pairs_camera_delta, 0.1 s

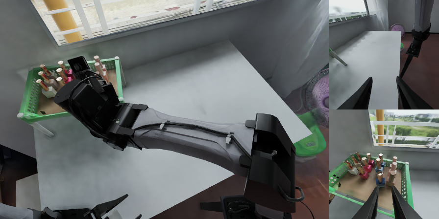R -207 -69 488, -43 -56 71, 89 -39 23, 29. L -84 241 411, 71 -37 60, 63 72 -30, 53. Camera 622, 3 -49 -87

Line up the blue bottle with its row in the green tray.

R: position x=-14 y=+0 z=+9 rotation rx=-0.6 ry=-1.4 rz=-0.5 grip=+1 | L: rotation rx=+0.1 ry=+0.0 rz=-0.1 grip=+1
